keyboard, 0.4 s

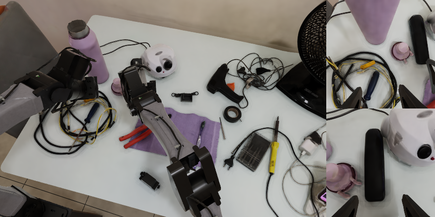R -84 700 460, -6 68 73, 100 0 9, 65. L -255 624 406, -1 82 57, 100 -4 7, 57. Camera 772, 0 89 46, 100 0 0

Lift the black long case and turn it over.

R> d1 L> f1 s1
